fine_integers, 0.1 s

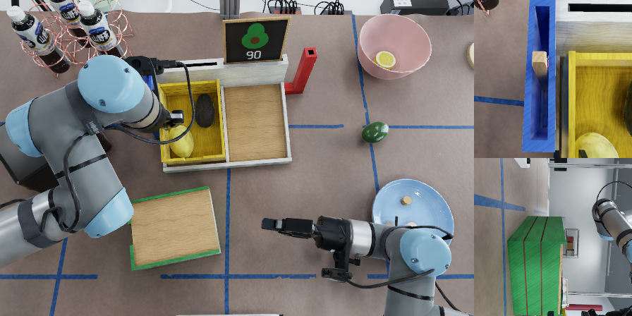R 312 -94 89, 15 99 0, 0 0 100, 29. L 538 156 124, 25 0 -97, 8 -100 2, 21. Camera 229 -12 786, 33 -2 -95, -1 -100 2
31168,-9404,8874,1683,21444,21384,2948,53831,15550,12369,31021,1326,3931,2128

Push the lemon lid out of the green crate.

31172,-9395,8856,1685,21446,21384,3006,52625,15714,15225,31046,1001,3805,2142
